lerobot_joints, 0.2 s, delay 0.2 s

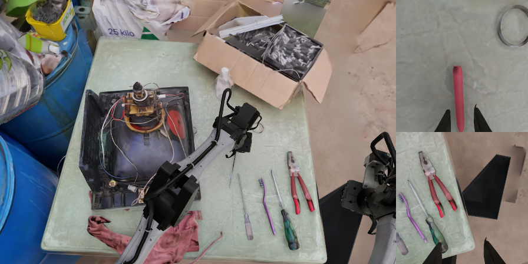R joints -33 75 75 -69 -6 -15, 247 -366 220, 37 -10 -92, -28 -96 -1, 41. L joints -35 148 128 -50 0 -28, 473 -109 21, 30 -21 -93, -16 -97 17, 22. Camera 33 20 931, 47 1 -88, 4 -100 1
{"right_j1.pos": -33.1, "right_j2.pos": 74.6, "right_j3.pos": 74.9, "right_j4.pos": -69.0, "right_j5.pos": -6.3, "right_j6.pos": -14.9, "right_grip.pos": 45, "left_j1.pos": -35.4, "left_j2.pos": 147.5, "left_j3.pos": 128.0, "left_j4.pos": -49.6, "left_j5.pos": 0.5, "left_j6.pos": -27.9, "left_grip.pos": 24}

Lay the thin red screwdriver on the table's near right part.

{"right_j1.pos": -33.1, "right_j2.pos": 74.6, "right_j3.pos": 74.9, "right_j4.pos": -69.0, "right_j5.pos": -6.3, "right_j6.pos": -14.9, "right_grip.pos": 45, "left_j1.pos": -35.2, "left_j2.pos": 147.4, "left_j3.pos": 127.3, "left_j4.pos": -49.9, "left_j5.pos": 0.6, "left_j6.pos": -28.5, "left_grip.pos": 23}
